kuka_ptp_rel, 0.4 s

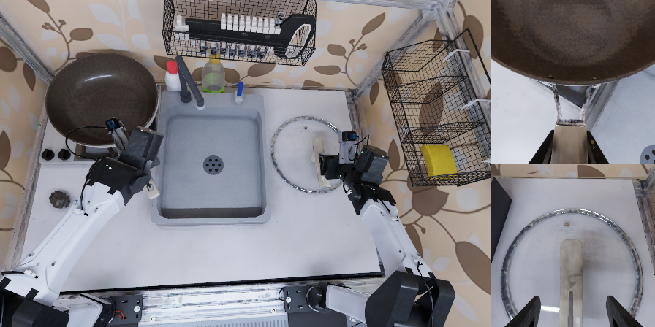R joints -13 90 56 -11 -11 -11, 421 -365 130, 71 4 -70, 5 -100 -1, 64. L joints -23 97 80 -46 -29 -47, 405 225 173, 54 30 -78, 50 -86 2, 28. Camera 143 9 862, 32 -13 -94, -4 -99 12

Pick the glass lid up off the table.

R: PTP_REL {A1 0.00, A2 0.06, A3 0.00, A4 0.06, A5 0.00, A6 0.00}
R: GRIP(64.6)
L: PTP_REL {A1 -0.05, A2 -0.07, A3 0.01, A4 -0.14, A5 0.01, A6 0.06}
L: GRIP(0.0)
